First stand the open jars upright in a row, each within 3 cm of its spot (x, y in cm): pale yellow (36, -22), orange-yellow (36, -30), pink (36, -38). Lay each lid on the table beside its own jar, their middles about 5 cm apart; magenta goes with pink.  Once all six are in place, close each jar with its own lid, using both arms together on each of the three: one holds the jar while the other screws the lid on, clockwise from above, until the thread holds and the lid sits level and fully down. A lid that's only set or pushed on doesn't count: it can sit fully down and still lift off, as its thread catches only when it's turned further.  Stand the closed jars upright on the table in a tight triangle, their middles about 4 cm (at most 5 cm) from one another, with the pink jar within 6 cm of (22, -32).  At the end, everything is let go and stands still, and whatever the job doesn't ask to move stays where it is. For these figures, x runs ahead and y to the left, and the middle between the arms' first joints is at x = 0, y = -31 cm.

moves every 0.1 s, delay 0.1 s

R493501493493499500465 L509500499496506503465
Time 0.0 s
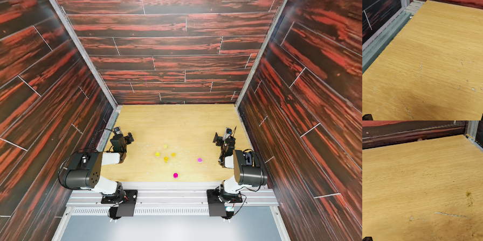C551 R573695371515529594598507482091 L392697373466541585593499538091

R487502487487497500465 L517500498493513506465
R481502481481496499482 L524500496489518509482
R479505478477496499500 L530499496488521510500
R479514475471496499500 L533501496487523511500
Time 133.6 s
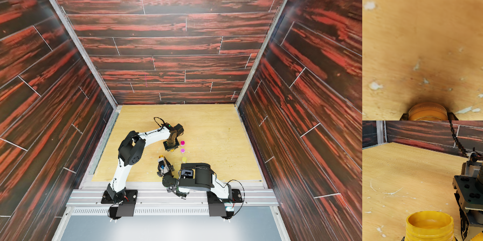C551 R467698328463506593592488537032 L481718352499600499593501536031

L497466498497494500488
L497458498495489499490
L495455494493483498490
L492455490490479498490
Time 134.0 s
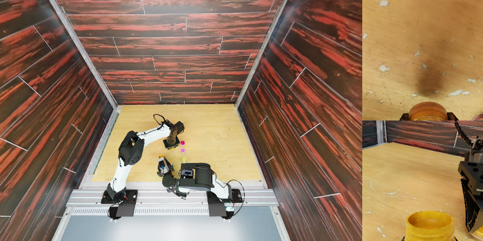C551 R467698328463506593592488537032 L483709352499600497591502542031

L487457485488476498490
L485455484487474498490
L484455482487474497490
L485451481488474496490
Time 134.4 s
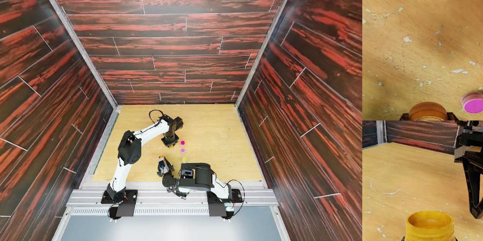C551 R467698328463506593592488537032 L480702350500599487581507558031

L486449481488473496490
L487446481489473496490
L485448479489473495490
L481451474489473496490
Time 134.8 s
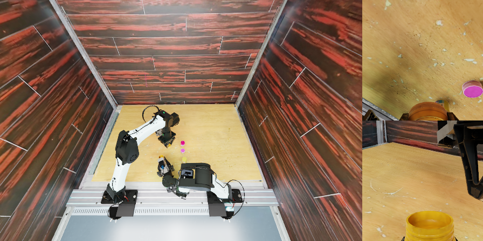C551 R467698328463506593592488537032 L476691346505597477562515577031

L478458470488473496490
L476466467488474496490
L482476473490480497490
L485481476491482496490
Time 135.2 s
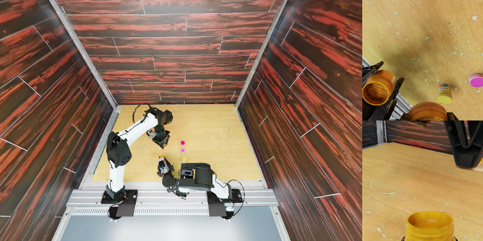C551 R467698328463506593592488537032 L471683340512595471545521587031

L488484479493484496490
L488486479493484496490
L491484484496486495490
L496488488498489495490
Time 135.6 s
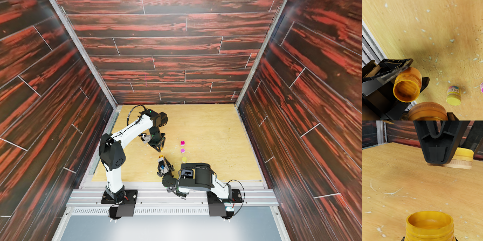C551 R467698328463506593592488537032 L466682334516592465531529591031

L499492490498492495490
L500495492499493495490
L501496492499494495490
L500495492500494495490
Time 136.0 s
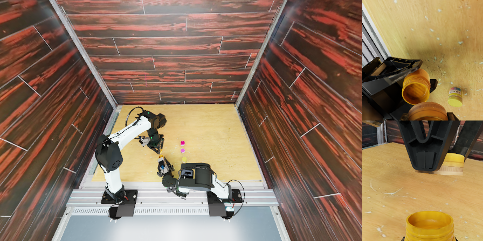C551 R467698328463506593592488537032 L465683332518592464527531591031

L501493493500494495490
L501491494500495495490
L501489496501497495490
L501488496501497495490
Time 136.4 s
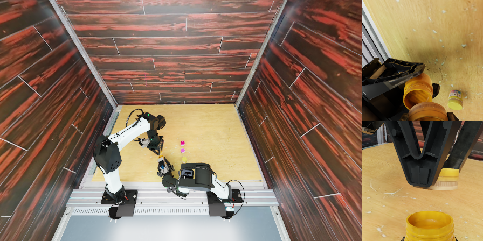C551 R467698328463506593592488537032 L465685331519591464524531592031

L500488495500498495490
L500488495500498496490
L500488495500498496490
L500488495500498496490
L499488495500498496490
L499488495500498496490
L500488495500498496490
L500488495500498496490
L499488495500498496490
L499488495500498496490
L500488495500498496490
L499488495500498496490
L499488495500498496490
L499488495500498496490
L500488495500498496490
L500488495500498496490
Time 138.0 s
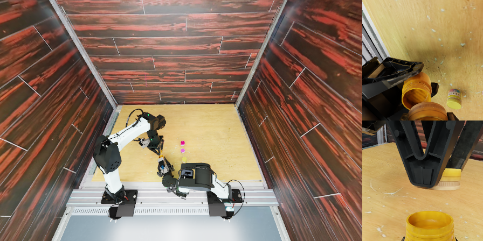C551 R467698328463506593592488537031 L466684331520591464524531592031

L499490495500498496490
L499492496500498497490
L498493496499498498490
L499493497
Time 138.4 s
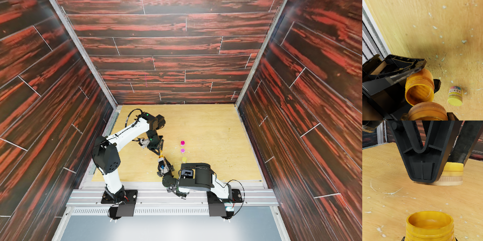C551 R467698328463506593592488537031 L466684331521591465524530592031

L499493497500498497490
L499493497500498497490
L499493497
L499492498
L499492498
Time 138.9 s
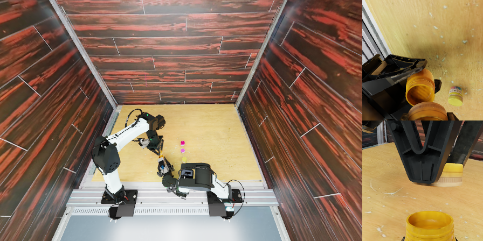C551 R467698328463506593592488537031 L466683330522591464524530592031

L499493498
L499495498
L499496498
L499496498
L499501496
L500507493
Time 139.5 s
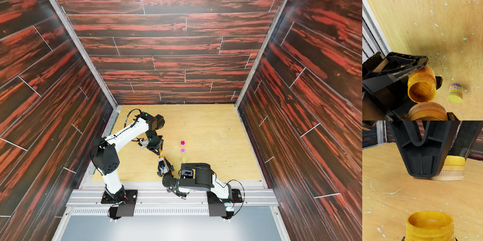C551 R467698328463506593592488537031 L466683330523591465523530592031

L502511492
L504513493
L505509497
L506506498
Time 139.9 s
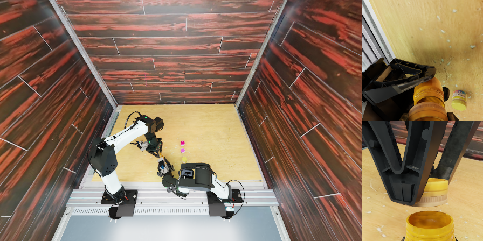C551 R467698328463506593592488537031 L464686328523590464521531592031

L507504498
L507505497
L507506496
L506507497
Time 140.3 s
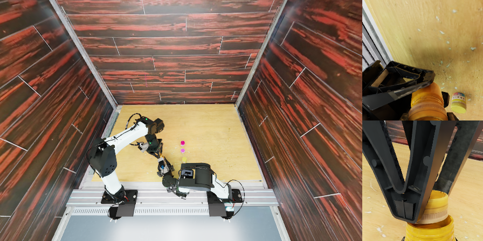C551 R467698328463506593592488537031 L465688327524591465521531593031

L506507498
L505509498
L503507498504515496490
L502505499508529491490
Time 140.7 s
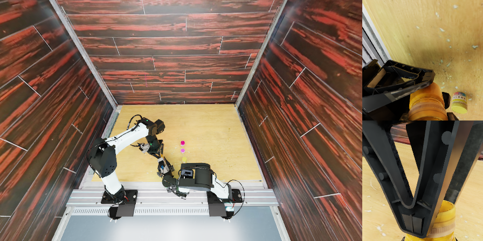C551 R467698328463507593592488537031 L467690327525590465523530593031

L501504500512540487490
L501504500513546484490
L501504500510536488490
L501504500507524493490
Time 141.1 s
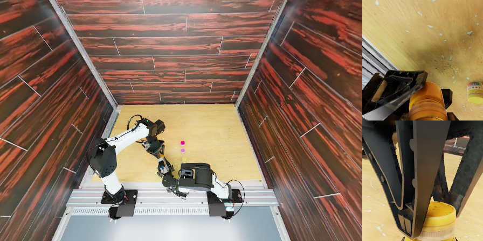C551 R467698328463507593592488537031 L467690327525590465557515581031

L501504500504514497490
L501504500502508499490
L501504500502506500490
L501503500501504500490
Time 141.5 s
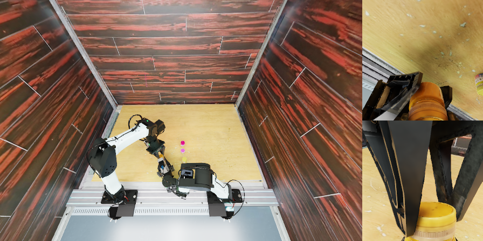C551 R467698328463507593592488537031 L467690327525590465564512576031

L501504500501504501490
L501504500501504501490
L501504500501503501490
L501504500501503501490
L501504500501503501490
L501504500501503501490
L501504500501503501490
R499495501500500502490 L502507499501503501490
